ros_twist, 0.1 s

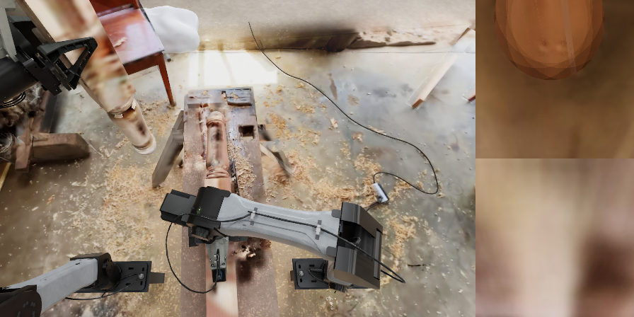R 97 1 37, 0 -2 -100, -8 100 -2, 92. L 338 203 445, 72 -70 -1, -70 -72 1, 64. Camera -14 -44 728, 43 -1 -90, -1 -100 0

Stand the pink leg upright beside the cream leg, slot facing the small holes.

right_twist: {linear: {x: 0.000, y: 0.000, z: 0.000}, angular: {x: 0.00, y: 0.00, z: 0.00}}
right_gripper: {position: 0.056}
left_twist: {linear: {x: 0.000, y: 0.000, z: 0.000}, angular: {x: 0.00, y: 0.00, z: 0.00}}
left_gripper: {position: 0.050}
